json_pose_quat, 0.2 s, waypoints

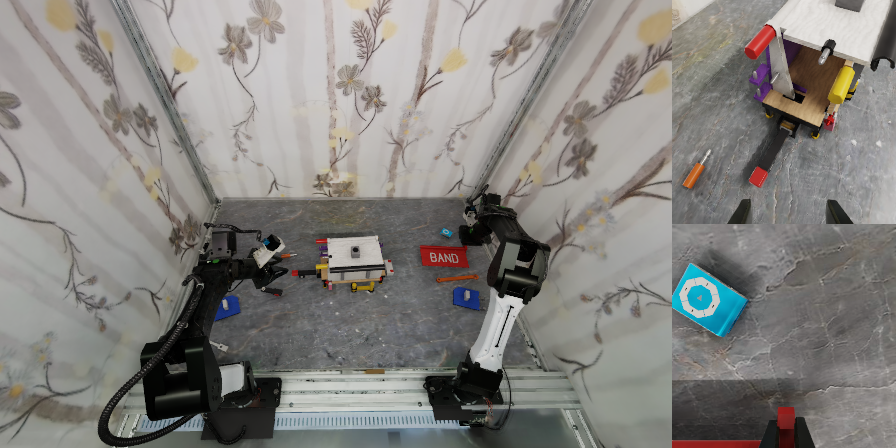R 480 -449 47, 27 -3 -96, -6 -100 1, 10. L 305 216 175, 41 -70 -58, -86 -51 1, 41. Camera -127 63 893, 64 -2 -77, -1 -100 1
{"right": {"position": [0.480, -0.449, 0.047], "rotation": [0.009, 0.990, -0.029, 0.135], "gripper": 0.010}, "left": {"position": [0.305, 0.216, 0.175], "rotation": [0.230, 0.772, -0.439, 0.398], "gripper": 0.041}}

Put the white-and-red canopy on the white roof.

{"right": {"position": [0.481, -0.449, 0.063], "rotation": [0.010, 0.988, -0.030, 0.149], "gripper": 0.000}, "left": {"rotation": [0.229, 0.772, -0.440, 0.398], "gripper": 0.042}}
